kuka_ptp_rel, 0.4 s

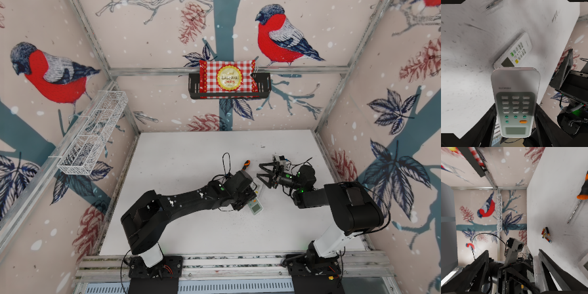R joints 6 98 27 69 -61 89, 334 -124 168, 40 92 -1, -1 0 -100, 75. L joints -56 98 65 -19 5 -84, 234 -72 111, 27 -56 -78, 34 -70 62, 55. Camera -117 55 875, 64 -1 -77, -1 -100 0

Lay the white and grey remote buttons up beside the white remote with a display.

R: PTP_REL {A1 0.06, A2 0.01, A3 -0.03, A4 0.03, A5 -0.03, A6 0.03}
R: GRIP(75.8)
L: PTP_REL {A1 -4.99, A2 13.99, A3 18.68, A4 -21.01, A5 -2.66, A6 -4.05}
L: GRIP(39.9)
